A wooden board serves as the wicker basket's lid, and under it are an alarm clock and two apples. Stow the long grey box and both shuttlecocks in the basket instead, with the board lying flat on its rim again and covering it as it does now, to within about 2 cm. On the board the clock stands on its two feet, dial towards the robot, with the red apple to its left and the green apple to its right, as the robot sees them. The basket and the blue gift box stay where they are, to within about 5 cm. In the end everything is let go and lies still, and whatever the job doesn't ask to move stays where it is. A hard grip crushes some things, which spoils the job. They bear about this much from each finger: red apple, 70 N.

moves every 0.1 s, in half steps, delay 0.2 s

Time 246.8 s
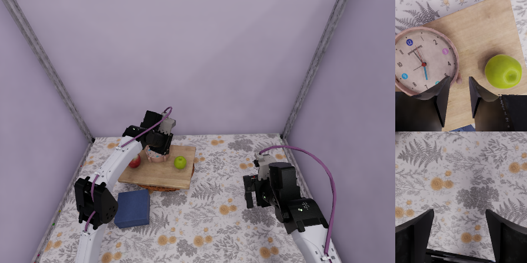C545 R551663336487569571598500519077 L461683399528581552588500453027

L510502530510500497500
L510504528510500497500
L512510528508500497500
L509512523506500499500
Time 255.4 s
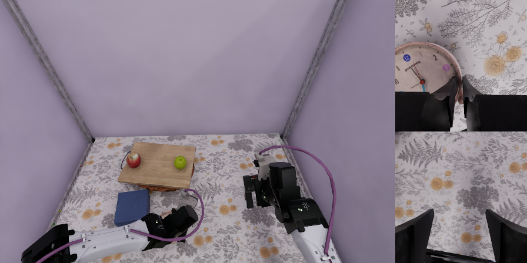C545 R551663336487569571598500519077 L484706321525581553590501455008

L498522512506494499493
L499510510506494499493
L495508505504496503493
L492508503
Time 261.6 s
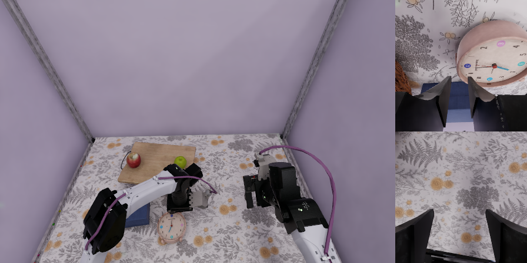C545 R551663336487569571598500519077 L472707339498600498503498400024

L494532499500494502500
L494524497500494502500
L494520497500494502500
L492518497500494502490
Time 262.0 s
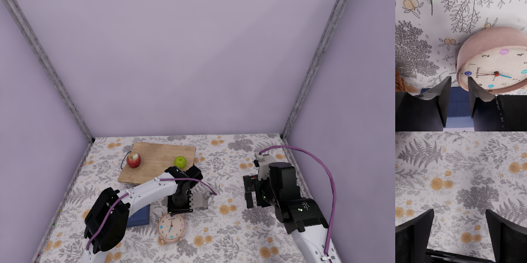C545 R551663336487569571598500519077 L473710340498600498503498400024

L492518497499494504490
L492514497499494504479
L496508499500496502485
L496506501500498502492
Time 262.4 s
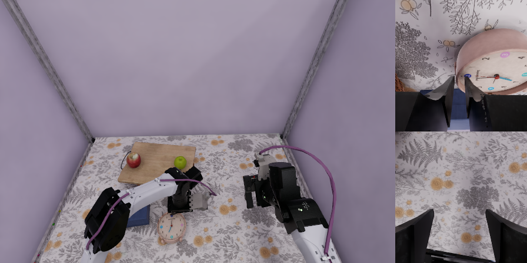C545 R551663336487569571598500519077 L472711339498600498505498400009

L496506499
L496478499
L496452499
L498422500
L499394504
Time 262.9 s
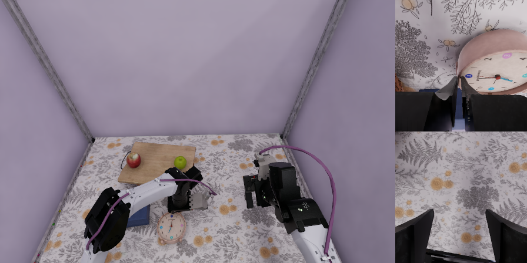C545 R551663336487569571598500519077 L472711339498600498506498400005

L500406502
L493432495
L484460488
L486466488
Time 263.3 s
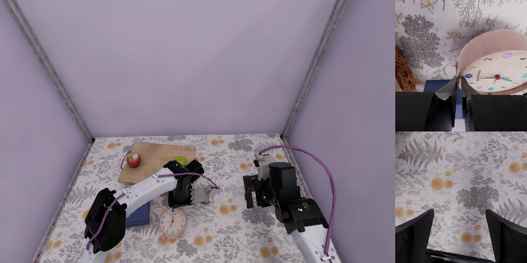C545 R551663336487569571598500519077 L474702341499600500506500400005

L491468495
L494468497
L496468499
L500472502
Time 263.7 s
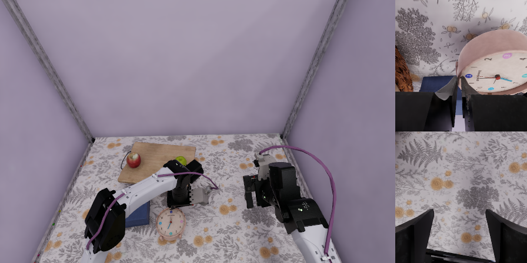C545 R551663336487569571598500519077 L472702339496600497506497400005

L500480502
L500486500
L500488500
L502488502
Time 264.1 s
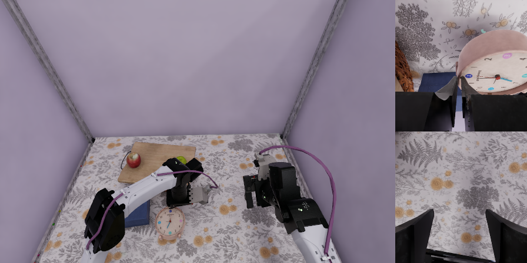C545 R551663336487569571598500519077 L472700339496600497506497400005

L502490502
L502494502
hold
hold
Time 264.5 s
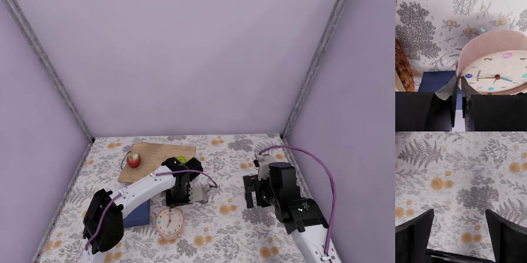C545 R551663336487569571598500519077 L472698340497600498506498400005

L502504502
L502504502
L502504502
L500504502
L500504502
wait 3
L499480504512500502497
L499458508524500501497
L498430516538500501497
L495406520550502501497
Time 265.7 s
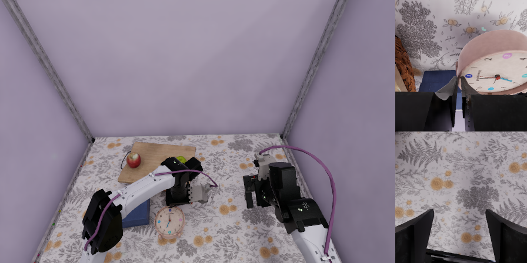C545 R551663336487569571598500519077 L472697341497600500506501400005

L491400521554500503497
L487408524556500506497
L481424536555498508497
L478434543557496508497
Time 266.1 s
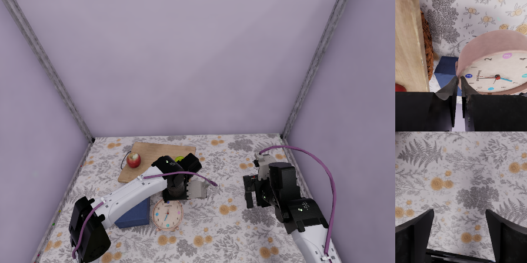C545 R551663336487569571598500519077 L471681343499597524504524403005

L475436553559496508497
L475432561564498507497
L477430567566500505497
L478428574568502505497
